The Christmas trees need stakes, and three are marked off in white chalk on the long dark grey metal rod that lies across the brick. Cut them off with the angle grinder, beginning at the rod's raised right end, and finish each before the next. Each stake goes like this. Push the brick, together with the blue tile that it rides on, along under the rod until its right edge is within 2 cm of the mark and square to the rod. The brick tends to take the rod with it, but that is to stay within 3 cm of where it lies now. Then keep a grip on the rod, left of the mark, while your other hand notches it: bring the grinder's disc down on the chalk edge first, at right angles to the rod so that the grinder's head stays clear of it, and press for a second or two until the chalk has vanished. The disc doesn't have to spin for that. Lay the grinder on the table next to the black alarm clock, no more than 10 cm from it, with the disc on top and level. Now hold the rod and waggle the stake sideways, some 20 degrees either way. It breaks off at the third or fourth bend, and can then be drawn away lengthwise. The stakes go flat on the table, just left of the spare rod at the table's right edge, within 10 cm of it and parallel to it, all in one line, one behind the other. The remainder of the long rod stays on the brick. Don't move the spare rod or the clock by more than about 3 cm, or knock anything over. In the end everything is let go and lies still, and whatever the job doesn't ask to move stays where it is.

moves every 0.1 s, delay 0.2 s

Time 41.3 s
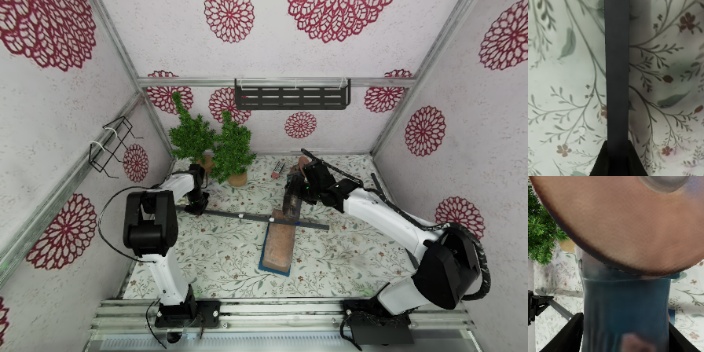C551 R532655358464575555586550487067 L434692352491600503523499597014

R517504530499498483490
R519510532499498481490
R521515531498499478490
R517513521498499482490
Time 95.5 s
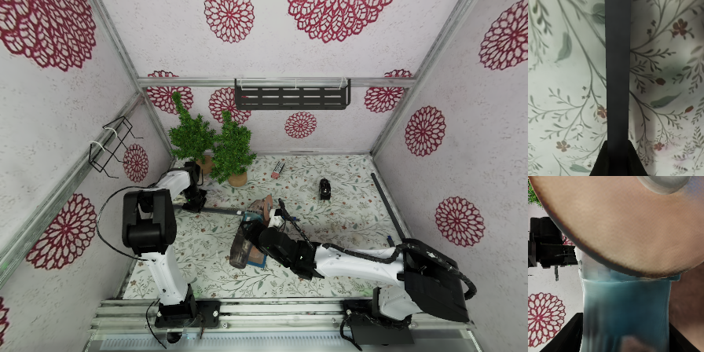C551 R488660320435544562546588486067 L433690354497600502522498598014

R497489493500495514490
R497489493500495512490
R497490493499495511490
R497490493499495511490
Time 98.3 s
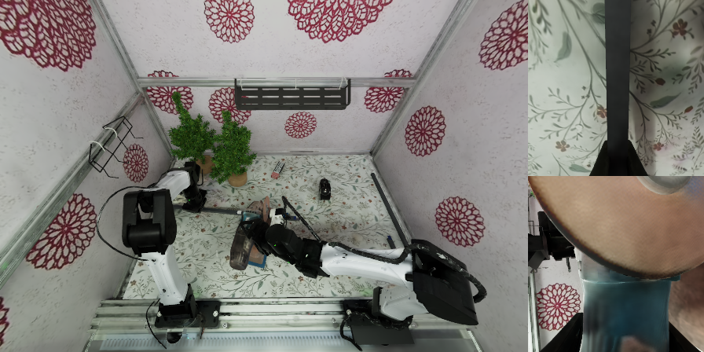C551 R488657318427542554539590482067 L433690354497600503522498598014

R495465512510503508490
R496471508509502508490
R496477505507502508490
R496479503505501508490
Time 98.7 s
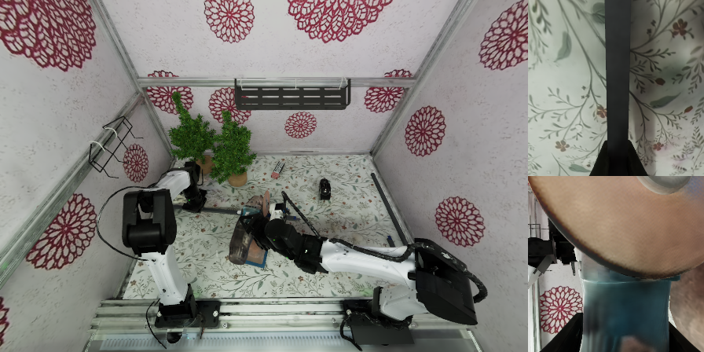C551 R488653321428540557539591485067 L433690354497600503521498598014

R495480502504501508490
R495480501504500509490
R494480501503500509490
R494481502503500509490
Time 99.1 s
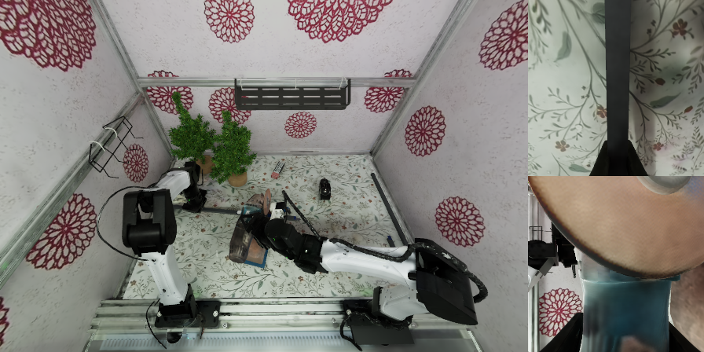C551 R488652322430540559540591486067 L433690354497600503521498598014

R494482502503500509490
R494483502503500508490
R494484502503500508490
R494483502503500508490
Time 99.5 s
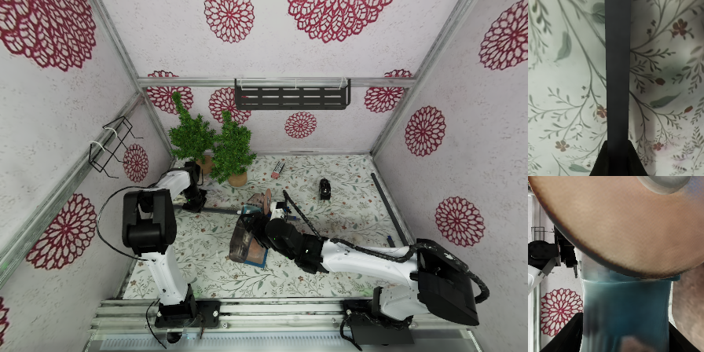C551 R488651322430539559539591486067 L433690354497600503521498598014

R494483502503500508490
R494484502503500508490
R494483502503500508490
R494484502503500508490
R494483502503500508490
R494483502503500508490
R504487514503499501490
R513491524503498494490
R520492533503497488490
R524489539504497485490
R514485526504496491490
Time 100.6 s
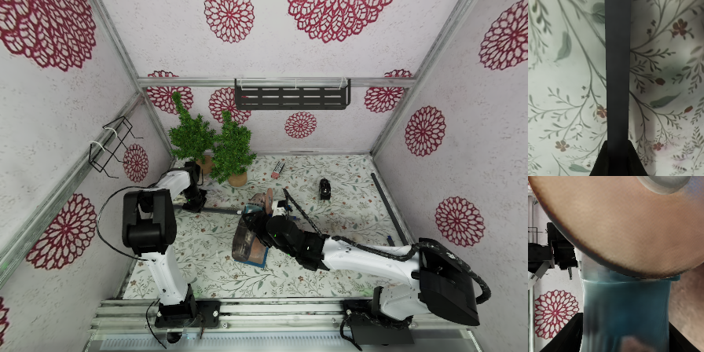C551 R491653325432545558545588484067 L433690354497600503521498598014

R510484521504493492490
R510487520503492492490
R512489523502490490490
R507490518502492494490
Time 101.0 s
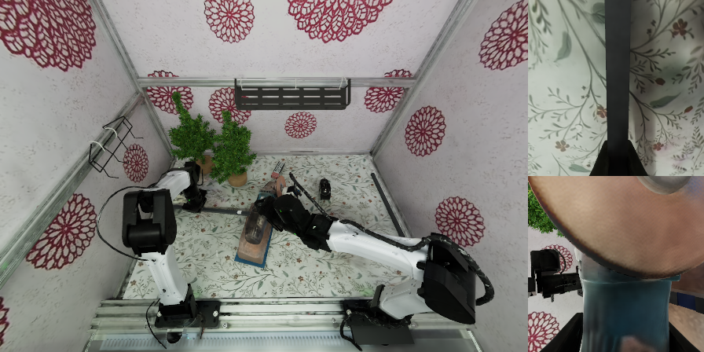C551 R501653337442555561557580482067 L433690354497600503521498598014

R512492524503493492490
R513497526502493490490
R512499525501492489490
R513502530500492487490
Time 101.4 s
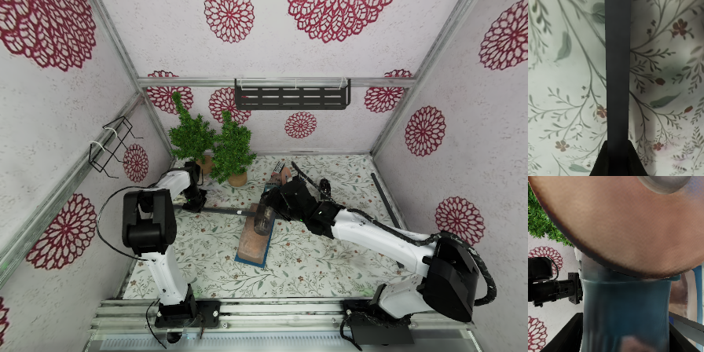C551 R508650344447560559566574484067 L433690354497600503521498598014

R514508533499493484490
R510515528497492485490
R513521527496492483490
R516523526495492482490
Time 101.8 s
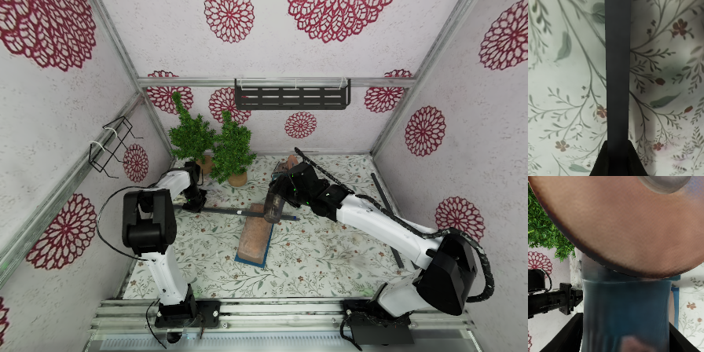C551 R516645353453565560574566487067 L433690354497600503521498598014

R513523523494493484490
R516522527495493483490
R519520529495494482490
R516520526495494484490
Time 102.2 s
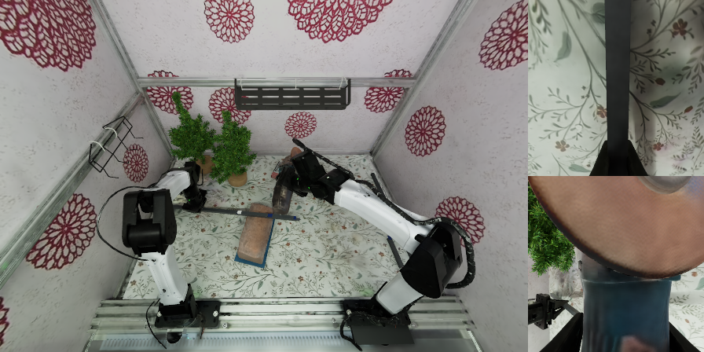C551 R523646362463572558584553487067 L433690354497600503521498598014

R520525528495495482490
R524531528494496480490
R519532521493496482490
R520540521493497480490
